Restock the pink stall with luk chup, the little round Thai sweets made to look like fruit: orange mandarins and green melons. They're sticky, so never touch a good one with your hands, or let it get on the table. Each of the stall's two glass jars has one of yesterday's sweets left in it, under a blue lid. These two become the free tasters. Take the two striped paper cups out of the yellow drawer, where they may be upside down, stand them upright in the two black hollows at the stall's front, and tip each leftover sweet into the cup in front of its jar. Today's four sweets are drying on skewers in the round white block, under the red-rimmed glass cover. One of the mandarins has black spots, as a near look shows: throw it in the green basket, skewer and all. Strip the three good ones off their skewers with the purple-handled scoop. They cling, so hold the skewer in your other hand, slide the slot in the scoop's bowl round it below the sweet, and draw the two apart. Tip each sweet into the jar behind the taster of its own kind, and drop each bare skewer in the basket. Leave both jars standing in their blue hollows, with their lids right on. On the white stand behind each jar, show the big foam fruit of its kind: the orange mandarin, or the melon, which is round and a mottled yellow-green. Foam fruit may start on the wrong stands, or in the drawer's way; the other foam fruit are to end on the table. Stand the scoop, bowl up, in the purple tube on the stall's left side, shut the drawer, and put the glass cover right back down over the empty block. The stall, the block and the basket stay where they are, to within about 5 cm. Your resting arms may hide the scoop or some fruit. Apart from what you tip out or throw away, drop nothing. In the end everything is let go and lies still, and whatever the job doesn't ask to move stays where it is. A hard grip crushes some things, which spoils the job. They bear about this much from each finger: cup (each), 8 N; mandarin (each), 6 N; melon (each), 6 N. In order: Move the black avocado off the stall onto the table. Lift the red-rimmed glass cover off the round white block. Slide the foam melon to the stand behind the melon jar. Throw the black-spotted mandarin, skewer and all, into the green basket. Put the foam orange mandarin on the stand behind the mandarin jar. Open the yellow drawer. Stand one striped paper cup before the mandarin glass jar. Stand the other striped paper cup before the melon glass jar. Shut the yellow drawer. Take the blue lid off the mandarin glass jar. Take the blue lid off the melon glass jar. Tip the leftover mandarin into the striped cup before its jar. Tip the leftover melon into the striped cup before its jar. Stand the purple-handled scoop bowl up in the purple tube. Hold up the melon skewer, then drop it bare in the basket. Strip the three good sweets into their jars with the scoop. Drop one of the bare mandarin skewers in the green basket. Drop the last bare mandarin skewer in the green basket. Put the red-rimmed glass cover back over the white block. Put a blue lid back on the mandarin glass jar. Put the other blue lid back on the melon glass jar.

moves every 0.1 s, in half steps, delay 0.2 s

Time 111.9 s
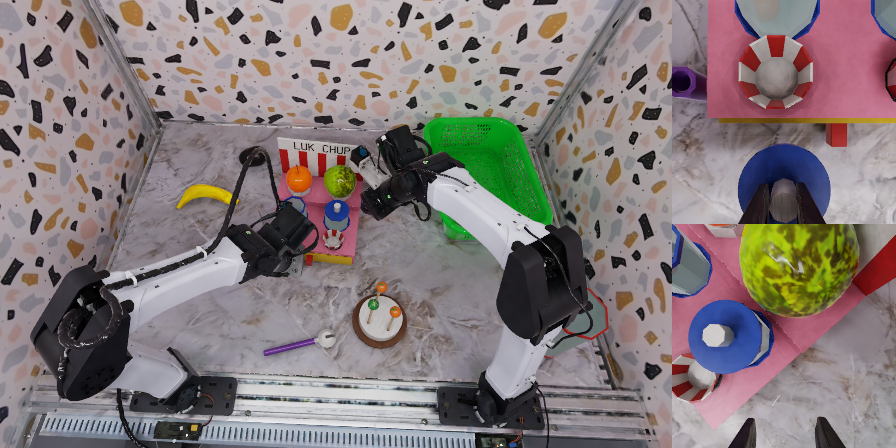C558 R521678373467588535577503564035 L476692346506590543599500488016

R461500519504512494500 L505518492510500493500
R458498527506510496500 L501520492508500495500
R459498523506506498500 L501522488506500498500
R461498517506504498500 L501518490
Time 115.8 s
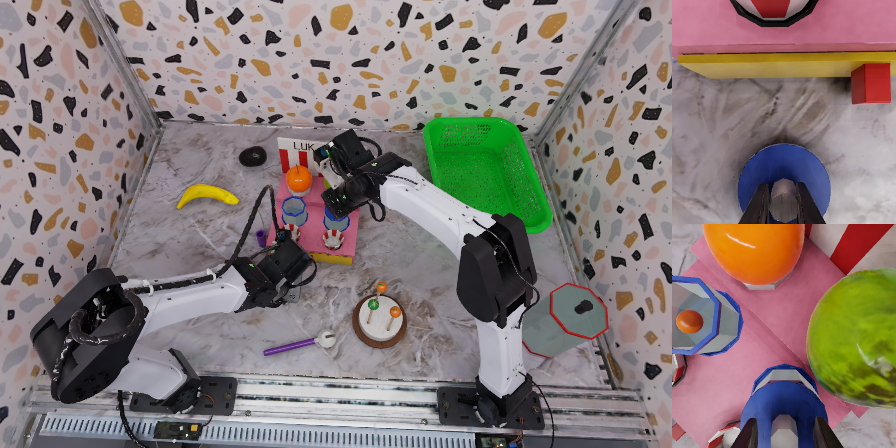C558 R503682377472588538580499560031 L474706338506590544599500486016

R502504496500500498488
R498496502500500500489
R498492502502500502491
R498492502500500502492
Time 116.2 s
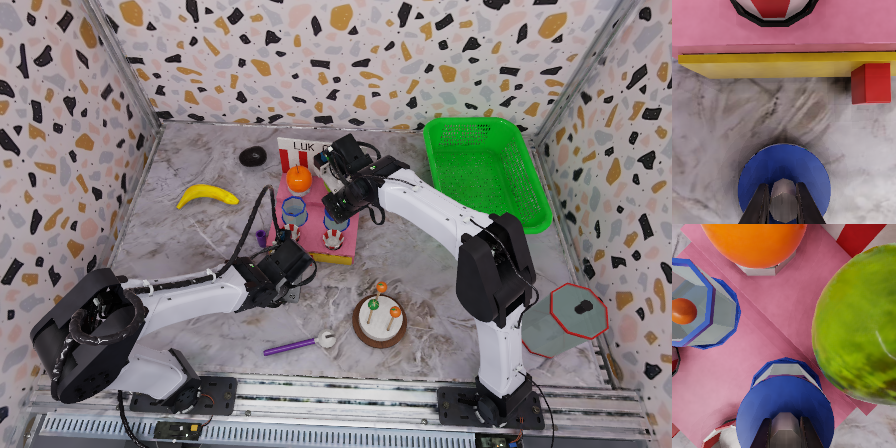C558 R503685375474589537580499560016 L474706338506590544599500486016

R498492502500500502495
R498494502500500502495
R498494502500500502504
R498494502
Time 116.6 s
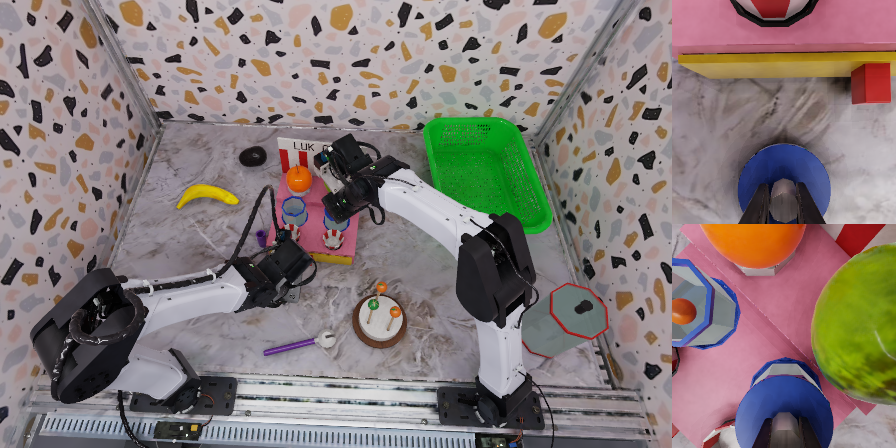C558 R503685375474589537580499560014 L474706338506590544599500486016

R498494502
R500496502
hold
hold
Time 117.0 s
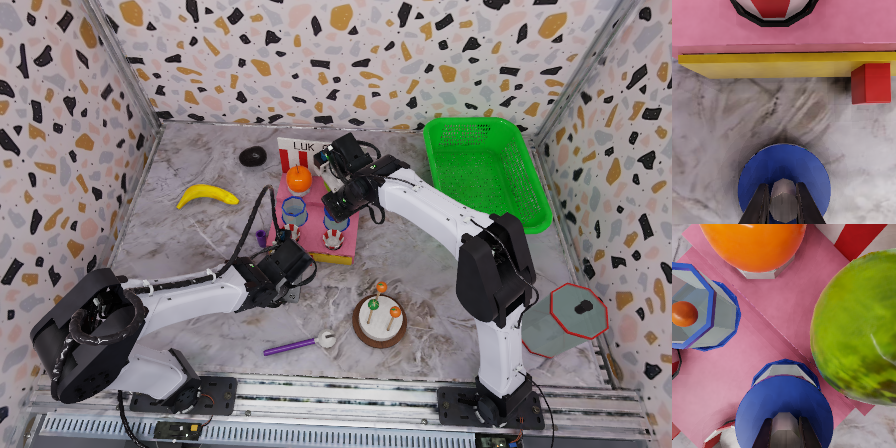C558 R503684376474589537580499560015 L474706338506590544599500486016

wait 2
R504494496498500498500
R507484489496500496500
R511470487494500494500
R515462487494502494500
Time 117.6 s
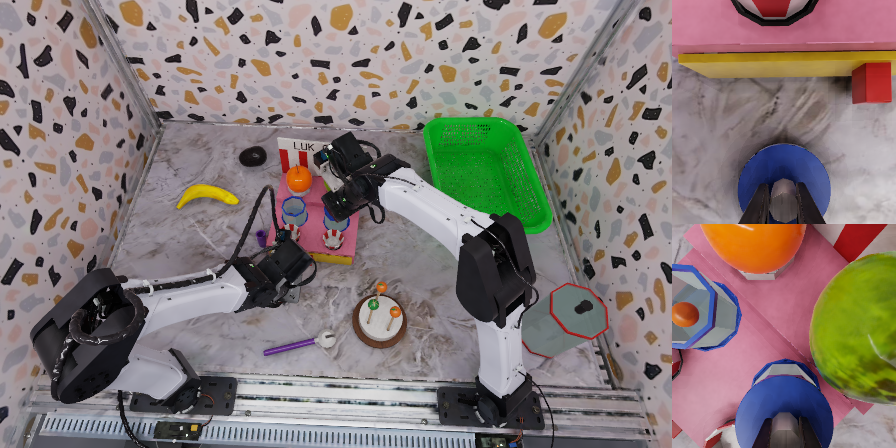C558 R503683376474589537580499560015 L474706338506590543599500486016

R527444490494504494500
R539432489491504493500
R545412507498508496500
R550400527504510500500
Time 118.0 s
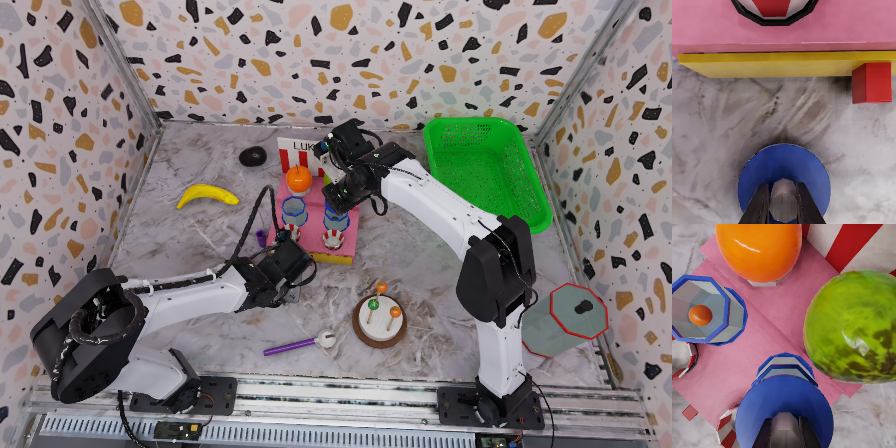C558 R504675375474590536580499559015 L474706338506590543599500486016

R568442534502514500500
R582486533498516496500
R586534532496516494500
R581544537500514498500
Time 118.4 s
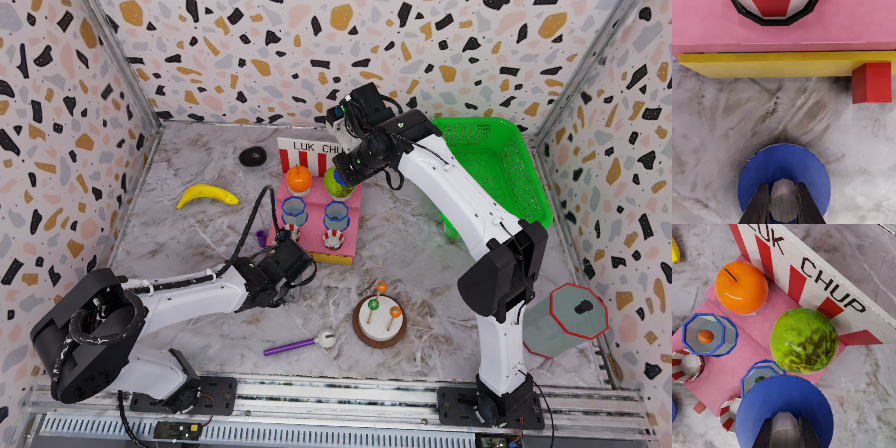C558 R510658381474586543584499554015 L474706338506590543599500486016

R567540542506512502500
R555528540514510505500
R547520541518508507500
R542524535518506507500
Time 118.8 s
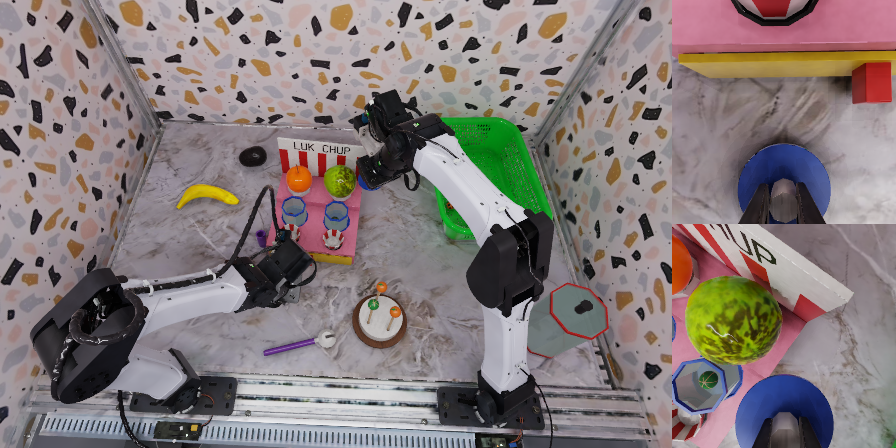C558 R524670386482590539590499544014 L474706338506590543599500486016

R536530534518504505500
R530538530518502505500
R524538524516502505500
R520540523516500505500
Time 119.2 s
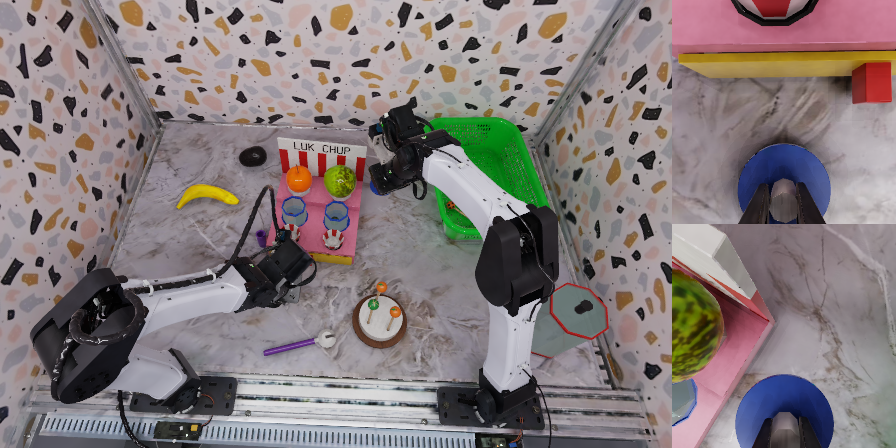C558 R531680390483590541592499539014 L474706338506590543599500486016

R518542523514500505500
R517546521512500503500
R513530517510500503500
R509534511508498501500
